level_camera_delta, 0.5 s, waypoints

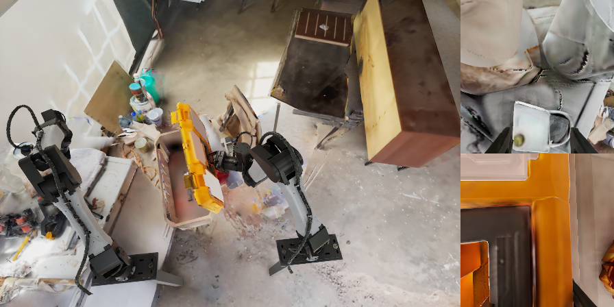R -110 904 490, -93 25 27, 28 95 10, 52. L -726 875 490, -60 79 -8, -35 -17 92, 50. Camera 916, -1 87 50, 100 2 0

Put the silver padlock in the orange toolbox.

R500500500500500500460 L502524496495501496499
